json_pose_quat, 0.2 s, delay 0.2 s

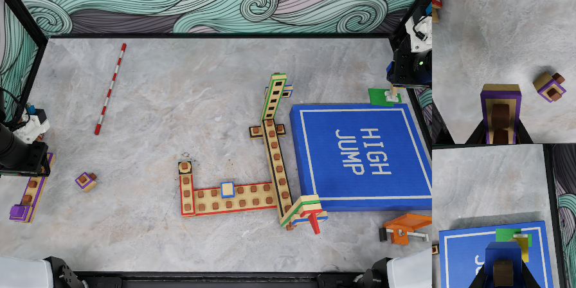R 419 -380 210, 50 -4 -87, -7 -100 0, 29. L 248 405 90, 0 1 -100, -7 -100 -1, 31. Camera -3 7 717, 45 0 -89, 0 -100 0
{"right": {"position": [0.419, -0.380, 0.210], "rotation": [0.011, 0.965, -0.035, 0.259], "gripper": 0.029}, "left": {"position": [0.248, 0.405, 0.090], "rotation": [0.003, -0.999, 0.034, 0.001], "gripper": 0.031}}

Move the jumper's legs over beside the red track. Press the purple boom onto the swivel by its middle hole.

{"right": {"position": [0.396, -0.302, 0.267], "rotation": [-0.020, 0.963, 0.057, 0.261], "gripper": 0.015}, "left": {"position": [0.236, 0.379, 0.129], "rotation": [-0.002, -0.982, 0.187, 0.003], "gripper": 0.018}}
